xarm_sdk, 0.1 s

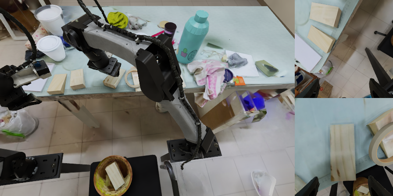R 350 14 89, 22 -14 -97, -48 -88 1, 77. L 219 249 168, 29 -8 -95, -85 -49 -22, 76. Camera -43 -80 580, 45 -10 -89, -12 -99 6
right.set_servo_cartesian([349.7, 13.7, 88.9, 179.2, -15.1, -28.2])
right.set_gripper_position(703)
left.set_servo_cartesian([219.4, 248.7, 168.2, -167.2, -12.1, -62.7])
left.set_gripper_position(690)

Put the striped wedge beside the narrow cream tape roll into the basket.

right.set_servo_cartesian([349.3, 12.5, 89.1, 178.5, -15.3, -27.9])
right.set_gripper_position(706)
left.set_servo_cartesian([220.8, 251.5, 177.5, -165.8, -13.1, -62.6])
left.set_gripper_position(695)
